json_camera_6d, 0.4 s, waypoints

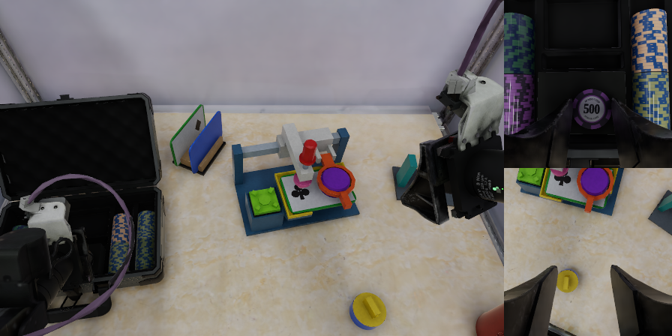R 240 28 491, -35 -13 93, 89 -34 29, 51. L -337 173 678, -14 -26 96, 99 -10 12, 38. Camera 719, 2 -61 -79
{"right": {"position": [0.240, 0.028, 0.491], "rotation": [-0.279, -0.931, -0.237, 0.894, -0.342, 0.291], "gripper": 0.051}, "left": {"position": [-0.337, 0.173, 0.678], "rotation": [-0.070, -0.960, -0.270, 0.988, -0.104, 0.115], "gripper": 0.038}}

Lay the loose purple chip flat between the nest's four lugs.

{"right": {"position": [0.128, -0.059, 0.518], "rotation": [-0.138, -0.977, -0.162, 0.970, -0.166, 0.175], "gripper": 0.050}, "left": {"position": [-0.246, 0.120, 0.666], "rotation": [0.166, -0.955, -0.246, 0.975, 0.196, -0.101], "gripper": 0.000}}
